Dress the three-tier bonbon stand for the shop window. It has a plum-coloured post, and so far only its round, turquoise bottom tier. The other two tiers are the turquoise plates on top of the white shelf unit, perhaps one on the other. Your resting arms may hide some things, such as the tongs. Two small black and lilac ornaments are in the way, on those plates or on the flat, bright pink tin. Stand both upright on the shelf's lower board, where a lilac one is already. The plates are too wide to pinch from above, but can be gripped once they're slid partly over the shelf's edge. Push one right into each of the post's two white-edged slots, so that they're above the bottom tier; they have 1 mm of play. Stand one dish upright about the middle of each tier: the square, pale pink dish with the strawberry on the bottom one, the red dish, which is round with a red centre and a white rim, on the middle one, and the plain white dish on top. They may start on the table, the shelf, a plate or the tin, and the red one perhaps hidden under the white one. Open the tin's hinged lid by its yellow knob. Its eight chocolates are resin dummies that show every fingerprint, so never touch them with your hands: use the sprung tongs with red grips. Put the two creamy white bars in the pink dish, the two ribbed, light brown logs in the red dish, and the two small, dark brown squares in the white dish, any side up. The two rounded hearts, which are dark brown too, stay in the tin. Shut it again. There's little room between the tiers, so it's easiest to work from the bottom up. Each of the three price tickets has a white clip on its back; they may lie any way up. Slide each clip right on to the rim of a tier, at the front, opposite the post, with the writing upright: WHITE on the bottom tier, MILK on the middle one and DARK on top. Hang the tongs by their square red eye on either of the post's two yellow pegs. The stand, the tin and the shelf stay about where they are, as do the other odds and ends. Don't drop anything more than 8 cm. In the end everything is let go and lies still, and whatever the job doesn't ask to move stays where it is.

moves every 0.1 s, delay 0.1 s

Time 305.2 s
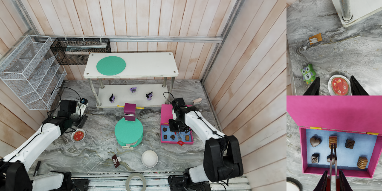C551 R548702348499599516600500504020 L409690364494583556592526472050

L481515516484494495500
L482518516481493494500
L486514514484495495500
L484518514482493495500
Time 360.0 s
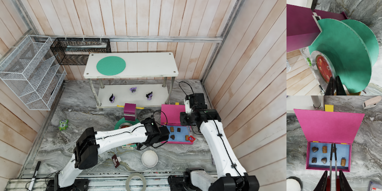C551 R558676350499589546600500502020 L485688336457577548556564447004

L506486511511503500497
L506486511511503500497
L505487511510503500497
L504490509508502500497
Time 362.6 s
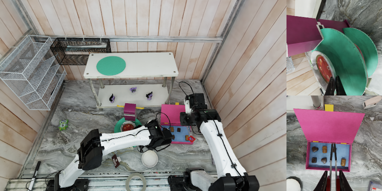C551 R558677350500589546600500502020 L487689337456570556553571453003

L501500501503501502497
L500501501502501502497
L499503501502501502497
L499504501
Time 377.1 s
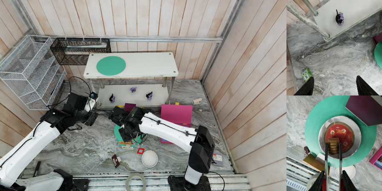C551 R483680330487597521586500550030 L430668354505580560590523462069

R497492503503499501500 L491524476483491488500
R499495502 L493521479486494491500
R501498502 L494519481488495493500
R502499502 L494517483490496494500
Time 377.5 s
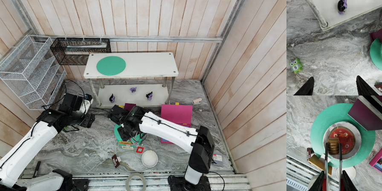C551 R482679330486596523586501552030 L428673350508585551595509469069

R502499501 L493515485491496495500
L493514486492496496500
L493513488492497497500
L492513489493497498500
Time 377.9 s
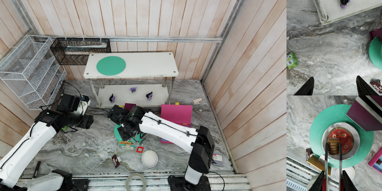C551 R482678331486596524586500551030 L426674349510587548597503474069

L492512490494498499500
L495512490494499500500
L497510490495500500500
L498509491496501500500
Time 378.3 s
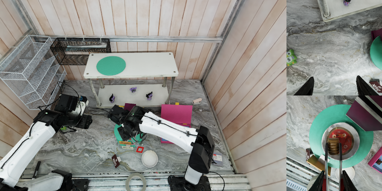C551 R483679331486596524586500551030 L424675348510588546597501477069

L498509491496501501500
L498509491496501501500
L498508492496501501500
L499507493496501501500
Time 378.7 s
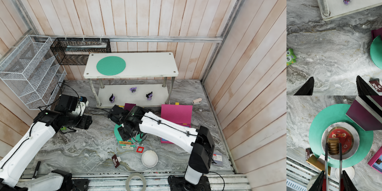C551 R483679331487596524586499551030 L424676347510589545597501477069

L499504495
L499503497
L499502499
hold
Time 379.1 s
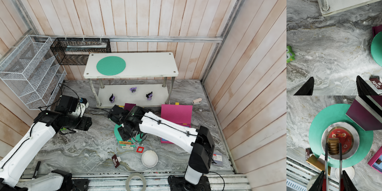C551 R483679331487596524586499551030 L423677346510590543597500477069

hold
hold
R498502502502500501500
R496504504503500502500
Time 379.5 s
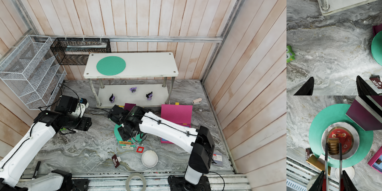C551 R483679331487596524586499551030 L423677346510590543597501476069

R496504504503500502500
R498504503502500502500
R499508502
R499510501502500501500
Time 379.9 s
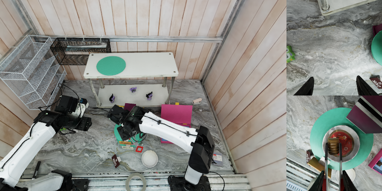C551 R482679332485596525586500551030 L423677346510590543597501476069

R499511501
R500511501
R500511500
R501511500
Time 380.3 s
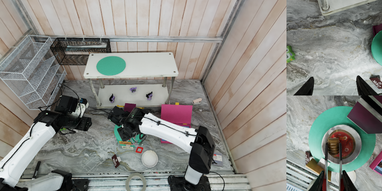C551 R482681332485595526586500551030 L423677346510590543597501476069

R501509500
R500506500
R499504501501500500514
R500503501500500500509
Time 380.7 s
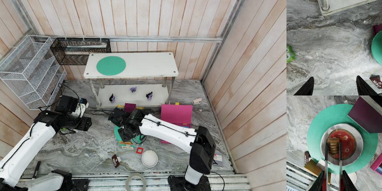C551 R482682332485595526586500551034 L423677346510590543597501476069

R500504500
R500504500
R500503500
R501504500
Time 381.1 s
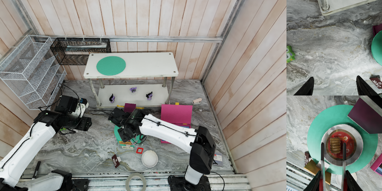C551 R482682332484595526586500551040 L423677346510590543597501476069

R501503500
R501503500
hold
hold
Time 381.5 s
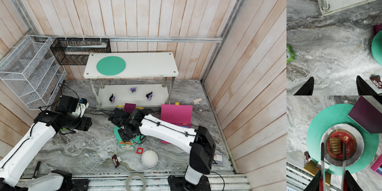C551 R482683332485595526586500551040 L423678346510590542597501476069

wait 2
R505491496499500499500
R509482491499500498500
R516474489498502498500
R519466489498504500500
R530468491498506502500
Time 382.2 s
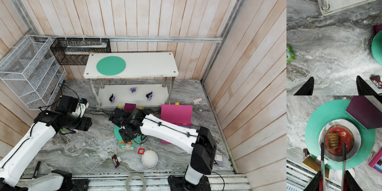C551 R485679330486596525586499551040 L423678346510590542597501476069

R540476493497508503500
R540485494496508502500
R544498495494508500500
R542506495493507499500
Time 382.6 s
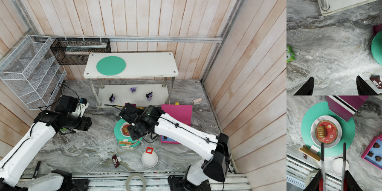C551 R496671329484595527589503545040 L423677346510590543597501476069

R542510494492506499500
R542510496492505499500
R541510497493504500500
R540512497493503499500
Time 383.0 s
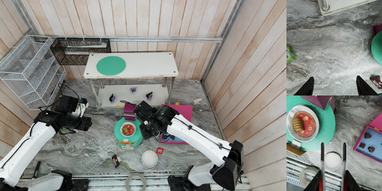C551 R511674330487596524594504535040 L423677346510590543597501476069

R540514497492503499500
R538515498492503499500
R538516499492503498500
R538517499492503498500
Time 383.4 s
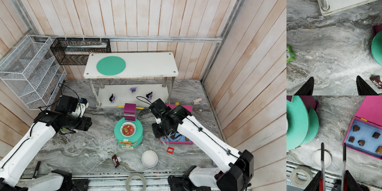C551 R525679332490598520596504526040 L423677346510590543597501476069

R538517499493503498500
R538518499493503499500
R523511497495500500500
R522511500495500500500
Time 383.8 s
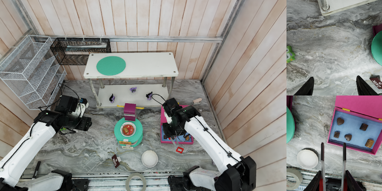C551 R539684333495599515598502517040 L423677346510590543597501476069

R524513502496501500500
R534518503495505500500
R525514501495503500500
R523514502495503500500
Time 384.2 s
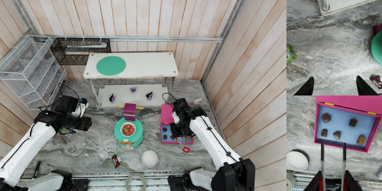C551 R549688334498599512599501510040 L423677346510590543597501476069

R524517503495504500500
R531523503493507500500
R524519502494505500500
R518517501494504501500
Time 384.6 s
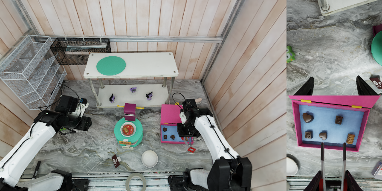C551 R559693335500600508600500501040 L423677346510590543597501476069

R515516500494504501500
R515518497493505501500
R514517496493505501500
R509513496495504501500
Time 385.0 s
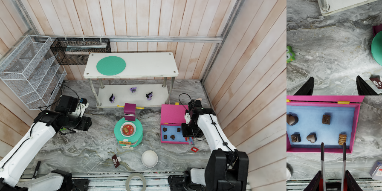C551 R564697335500600504600500496040 L423677346510590543597501476069

R506511496495503501500
R505511496495502502500
R505511495494502502500
R505511494493503502500
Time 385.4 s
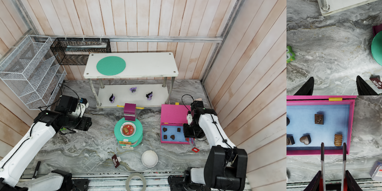C551 R566700335500600503600500492040 L423677346510590543597501476069

R503511494493502502500
R503511493494502502500
R501508494495502502500
R500506494495501502500
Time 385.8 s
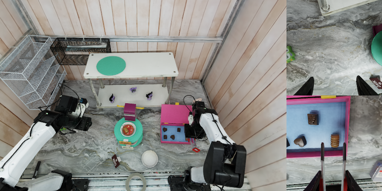C551 R568702335500600500599500489040 L423677346510590543597501476069

R498504495496500502500
R498504495496500502500
R498504496496500502500
R498504495496500502500
R499503495496500501500
R499502496
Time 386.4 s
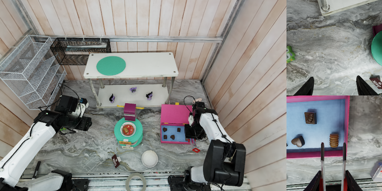C551 R568703335500600499599500489040 L423677346510590543597501476069

R499501496
R499500497
R499500498
hold
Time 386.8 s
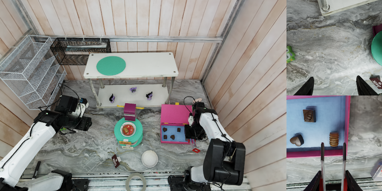C551 R568703334500600497599500489040 L423677346510590543597501476069

hold
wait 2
R500502502
R500505503501499500500
R501508503
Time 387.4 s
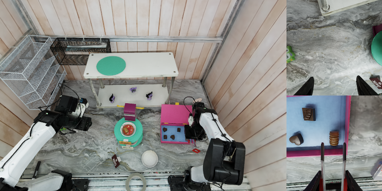C551 R568703333499600496599500489040 L423677346510590543597501476069

R501510503
R501511502
R501511503
R501511504
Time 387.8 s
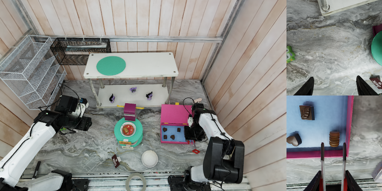C551 R568706333499600495600500490040 L423677346510590543597501476069

R501511504502499500500
R501509504
R501508503
R501509502501500500500
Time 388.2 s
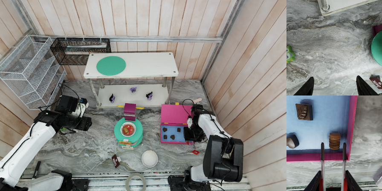C551 R568708333499600495600500491040 L423677346510590543597501476069

R501508502
R501506502
R501503502
R501502502
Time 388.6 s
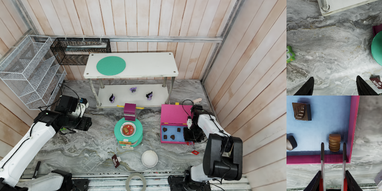C551 R568710333499600494600500491040 L423677346510590543597501476069

R500502502
R500502502
R500502502
hold
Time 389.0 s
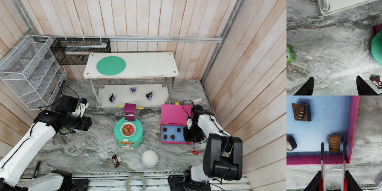C551 R568710333499600495600500491040 L423677346510590543597501476069

hold
hold
hold
hold
